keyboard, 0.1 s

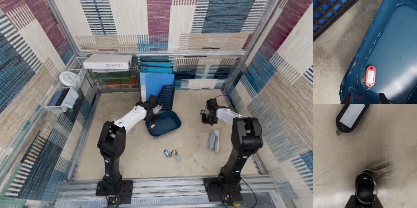R 368 866 511, 4 96 27, 99 -1 -13, 21. L -31 791 493, 15 94 32, 78 9 -62, 35. Camera 892, -1 78 62, 100 1 0

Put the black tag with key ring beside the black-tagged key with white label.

R> x21
